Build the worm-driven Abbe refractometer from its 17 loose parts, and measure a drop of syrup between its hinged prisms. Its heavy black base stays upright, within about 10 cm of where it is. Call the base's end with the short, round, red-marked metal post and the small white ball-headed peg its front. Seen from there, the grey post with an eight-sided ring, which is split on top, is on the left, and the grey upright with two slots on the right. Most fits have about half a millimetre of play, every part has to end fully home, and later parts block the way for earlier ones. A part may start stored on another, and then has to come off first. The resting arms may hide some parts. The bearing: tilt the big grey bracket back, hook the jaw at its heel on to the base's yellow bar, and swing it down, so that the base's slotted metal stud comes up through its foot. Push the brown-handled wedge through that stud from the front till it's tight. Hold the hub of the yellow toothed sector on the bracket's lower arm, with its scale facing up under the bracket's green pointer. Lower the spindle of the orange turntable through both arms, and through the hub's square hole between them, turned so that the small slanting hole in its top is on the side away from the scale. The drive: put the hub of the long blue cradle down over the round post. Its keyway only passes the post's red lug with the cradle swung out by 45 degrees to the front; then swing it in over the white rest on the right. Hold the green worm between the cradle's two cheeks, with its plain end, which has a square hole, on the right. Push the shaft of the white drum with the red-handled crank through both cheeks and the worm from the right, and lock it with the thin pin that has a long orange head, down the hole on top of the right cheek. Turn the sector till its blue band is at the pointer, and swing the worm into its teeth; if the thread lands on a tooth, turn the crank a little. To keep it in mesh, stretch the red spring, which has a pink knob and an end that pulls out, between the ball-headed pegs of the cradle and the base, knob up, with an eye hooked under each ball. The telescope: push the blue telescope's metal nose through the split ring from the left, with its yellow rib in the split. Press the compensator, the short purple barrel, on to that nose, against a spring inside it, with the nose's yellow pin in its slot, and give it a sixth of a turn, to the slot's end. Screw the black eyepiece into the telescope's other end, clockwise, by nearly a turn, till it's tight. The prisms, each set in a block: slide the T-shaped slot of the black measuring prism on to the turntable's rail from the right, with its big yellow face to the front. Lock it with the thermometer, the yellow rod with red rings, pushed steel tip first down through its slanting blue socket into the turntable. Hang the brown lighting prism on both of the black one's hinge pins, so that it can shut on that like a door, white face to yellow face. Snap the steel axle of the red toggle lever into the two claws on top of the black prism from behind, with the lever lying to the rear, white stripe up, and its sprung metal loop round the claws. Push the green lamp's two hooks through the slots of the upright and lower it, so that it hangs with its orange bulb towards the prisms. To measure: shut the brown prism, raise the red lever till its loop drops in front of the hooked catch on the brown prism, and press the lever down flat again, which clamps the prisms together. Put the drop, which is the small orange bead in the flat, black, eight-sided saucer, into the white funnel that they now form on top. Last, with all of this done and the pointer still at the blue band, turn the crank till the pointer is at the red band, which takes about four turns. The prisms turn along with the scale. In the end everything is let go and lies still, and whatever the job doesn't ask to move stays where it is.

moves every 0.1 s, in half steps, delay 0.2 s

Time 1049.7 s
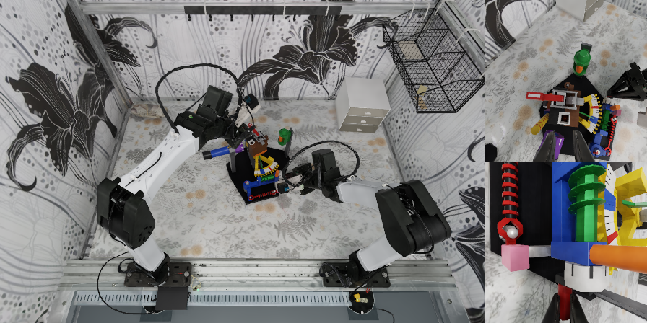C559 R539716365444569546481435574011 L503667378557570542559501419016

R498502517
R498502517
R499500519
R500498521
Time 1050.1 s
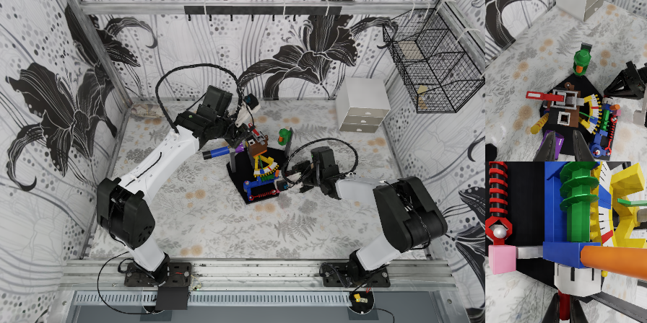C559 R538716367444569546481435574011 L503667378557570542559501419016

R498494522
R499492523
R498486526
R496484527
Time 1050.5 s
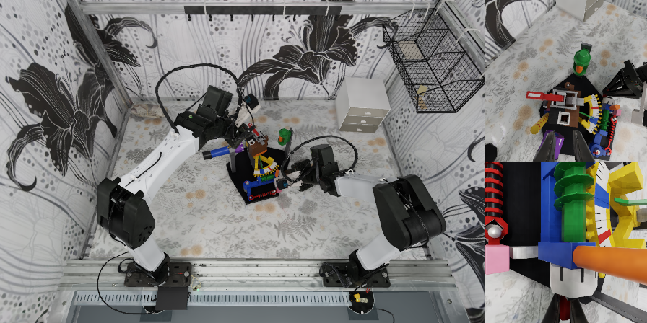C559 R538716367444570544480437575011 L503667378557570542559501419016

R497480529
R497474529507502501490
R497470529507502501490
R497466529508502502490
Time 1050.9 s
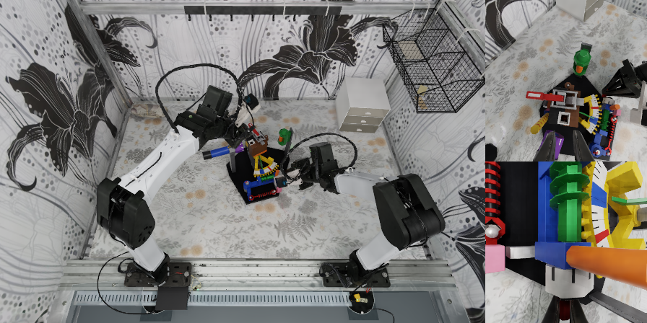C559 R538715368445572542479439577011 L503667378557570542559501419016

R497460529510502501490
R496456527510500501490
R497452524511500503490
R497448524511500503490
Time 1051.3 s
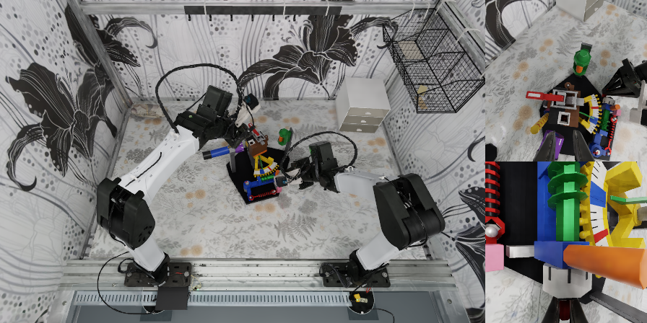C559 R538715368446573541479440578011 L503667378557570542559501419016

R495444521514500504490
R495438521516500505490
R495434521516500505490
R494432519517500507490
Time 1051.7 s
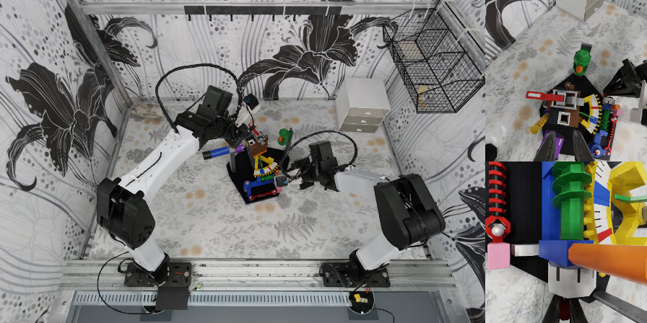C559 R538715367447575540478443579011 L503667378557570542559501419016

R493430517518498508490
R493428520519498510490
R493426520522498511490
R491426521522500511490
